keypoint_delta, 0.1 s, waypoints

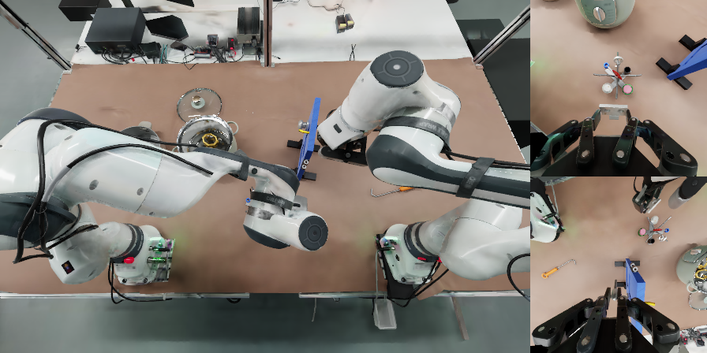R 205 589 313, 3 99 14, -98 0 20, 14. L 36 779 112, -17 96 21, 82 2 57, 53. Camera 935, -1 94 35, 100 1 0

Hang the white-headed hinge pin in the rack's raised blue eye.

R500500501485501501513501495 L516527502469499479534500524
